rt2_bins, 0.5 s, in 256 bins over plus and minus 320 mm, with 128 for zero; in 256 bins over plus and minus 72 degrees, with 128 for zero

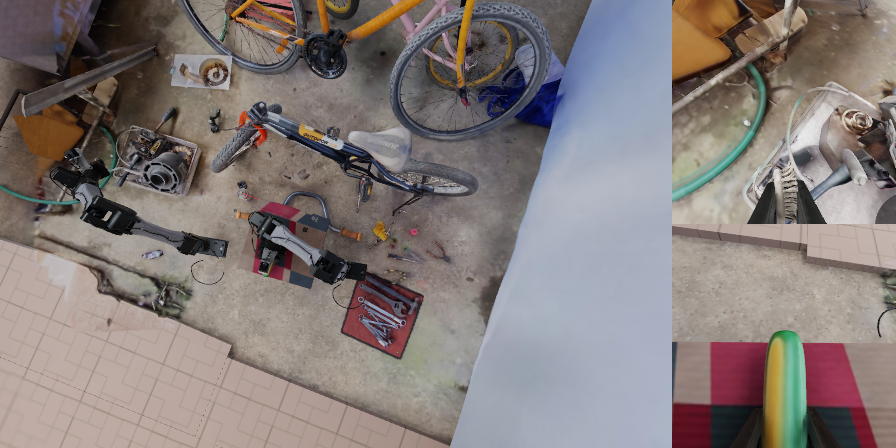R -4 -25 309, -71 16 -69, 13 99 9, 30. L 288 820 219, 69 37 -62, 52 -85 7, 14. Camera 99 -269 1445, 8 1 -100, 17 -99 1

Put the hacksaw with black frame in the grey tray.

0 128 128 128 128 128 128 255 125 110 103 116 139 120 255
